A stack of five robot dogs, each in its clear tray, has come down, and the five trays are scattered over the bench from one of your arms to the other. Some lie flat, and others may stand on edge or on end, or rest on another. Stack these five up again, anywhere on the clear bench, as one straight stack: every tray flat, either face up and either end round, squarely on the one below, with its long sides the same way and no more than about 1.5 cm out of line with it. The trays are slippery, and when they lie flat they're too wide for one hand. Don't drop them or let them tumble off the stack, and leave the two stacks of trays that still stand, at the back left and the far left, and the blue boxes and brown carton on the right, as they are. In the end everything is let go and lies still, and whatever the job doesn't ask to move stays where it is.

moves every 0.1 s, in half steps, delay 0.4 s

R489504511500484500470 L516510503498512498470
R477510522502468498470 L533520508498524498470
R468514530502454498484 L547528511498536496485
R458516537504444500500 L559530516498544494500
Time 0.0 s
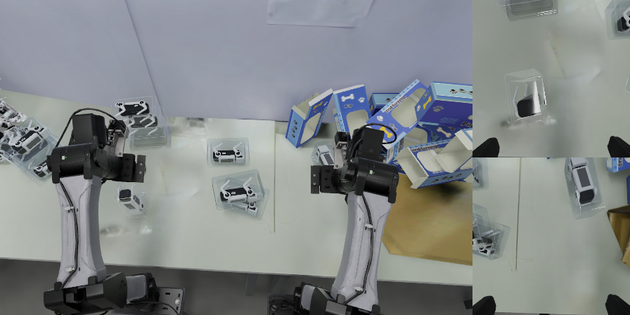C556 R561669345498589546600504496092 L425668352501588548600501495092

R452516537506440502500 L565526518501548492500
R450514537508438501500 L567524520503548490500
R446514538508436503500 L569526518503550490500
R444516538508436503500 L571524519505550488500
R442518538508436503500 L575526517505550488500
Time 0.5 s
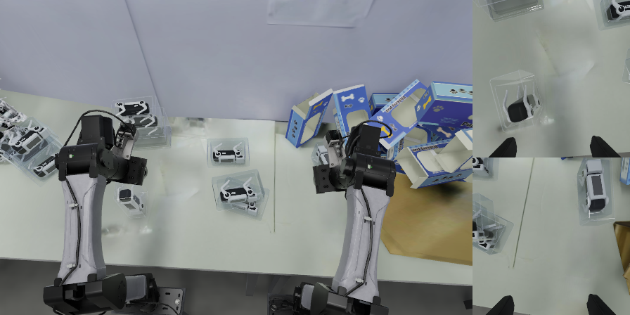C556 R557672349491589544598501518062 L430672353509589544598501480063

R442516538510436503500 L575526515505550488500
R442514536510436505500 L577524513507552488500
R442514534510436505500 L575522513509550487500
R442512534512436505500 L575520511509550485500
R442508532514436505500 L575520511509550485500
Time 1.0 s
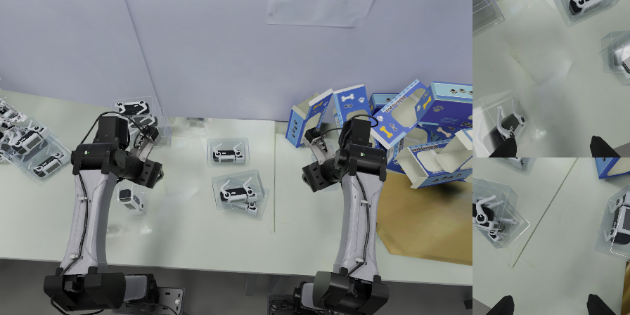C556 R550676354478589540588500548062 L440677355522589541590498457063

R442504532516436507500 L575518509511550485500
R442504532516438507500 L575520507511550485500
R442508530517438509500 L572520505511550483500
R442510528517438509500 L570520505513548483500
R443512524515438509500 L568522504513548483500
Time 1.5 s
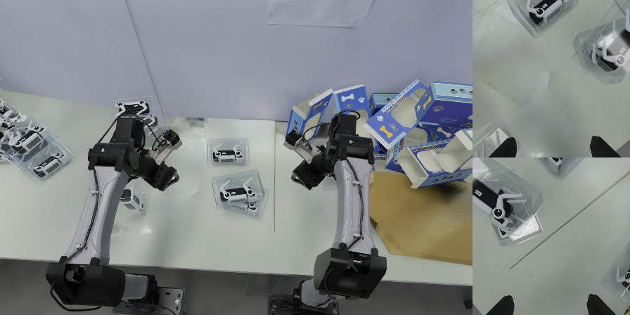C556 R542682359465588531565499576062 L451682357536586536575496434063

R445514524515438509500 L566522502513548483500
R447518517515436509500 L564522502513548483500
R449522513513438509500 L562524500513546483500
R452526509511438509500 L556528496513544483500
R454528507507440512500 L552530495513542483500
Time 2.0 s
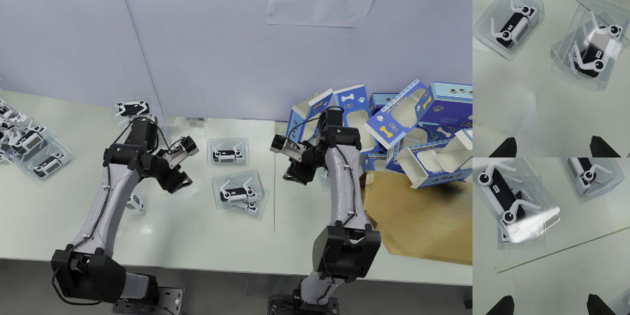C556 R534688365455587522535495593062 L461687358548583530556497417063

R460532503503444512500 L542536493509538483500
R464532494499448512500 L538538494507534484500
R469520484497460510500 L532528494505528486500
R473514480495472510500 L526524492503520488500
R476510477493482510500 L522518493501516488500
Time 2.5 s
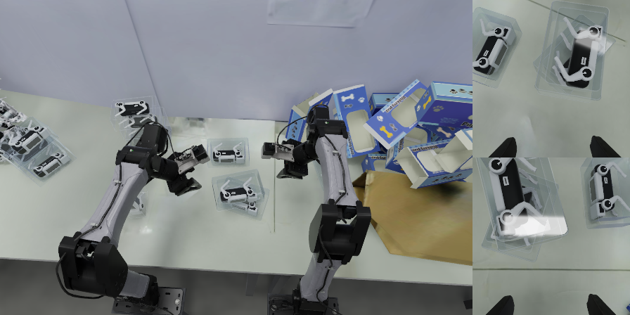C556 R528695370450586512501487599062 L469694358557579523536501407063

R479514479489488511500 L519522491499512488500
R479518479487492511500 L519520491497512490500
R479524479487494511500 L517520491497510490500
R479526479487494511500 L517518491497510490500
R479524483487494513500 L515520489497510490500
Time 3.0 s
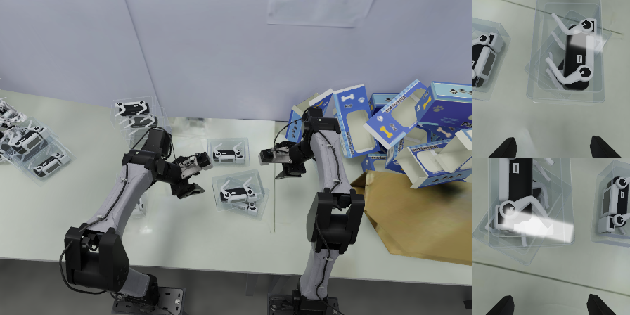C556 R526701371449586506481483597062 L471700358561577519526503404063

R479520487489494513500 L515518489495508490500
R479518487489494511500 L517512489495508490500
R481514485489496511500 L515506491495508490500
R481508483489496511500 L515502489497508490500
R481508483489496511500 L515502489495508490500
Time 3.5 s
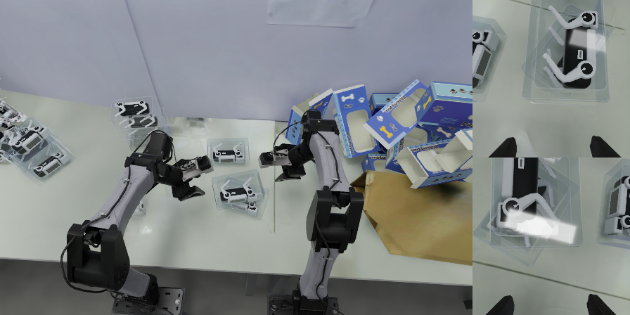C556 R526704370448586503480484597062 L471704358562577518525503403063

R481508483489498511500 L515502489495508490500
R481508483489498511500 L515500487495508490500
R481508481489498511500 L515500487495506490500
R481506483489498511500 L515500487495506490500
R481504483489498511500 L515500487495506490500
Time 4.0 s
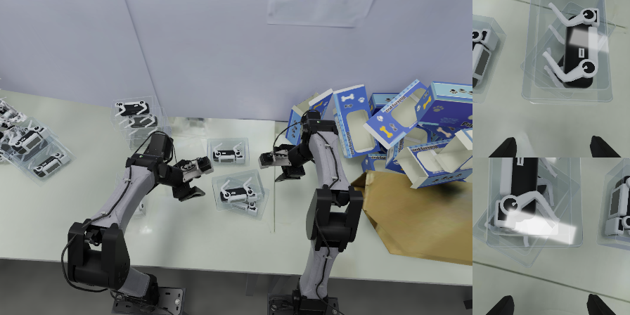C556 R526705371448585503479484596062 L471705359562577518525503403063

R481502483489498511500 L515500487495506490500
R481502483489498511500 L515500487495506490500
R481502483489498511500 L513500489495506490500
R481502483489498511500 L511498491495506492500
R481502483489498511500 L511500491495506492500
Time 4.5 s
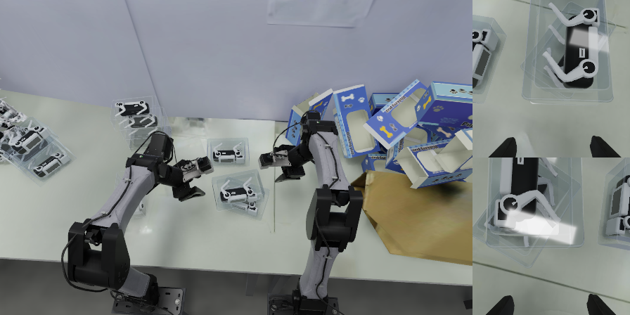C556 R526705371448585503479484596062 L471705358562576518524503403063

R483504483489498511500 L511500491498506494500
R487504483488498507500 L509500491498504494500
R491502485490498505500 L509500491498504494500
R495500484492498503500 L509500491498504494500
R495500486494500502500 L509498491496504494500
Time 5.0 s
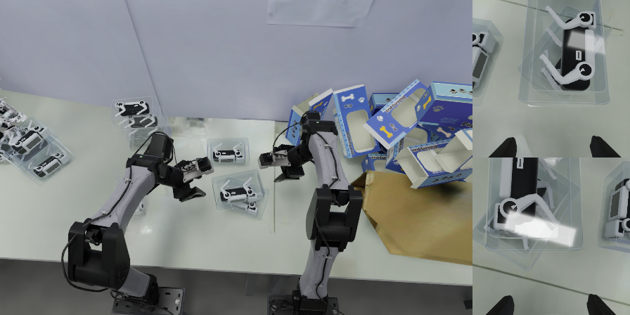C556 R524705371446584502479484596062 L472705358563575517524502403063

R497500486494500502500 L509498491498504494500
R497500486494500502500 L509498491498504494500
R497498488494500500500 L507500492498504496500
R497498488 L508500493498504496500
R497498488 L508500493498504496500
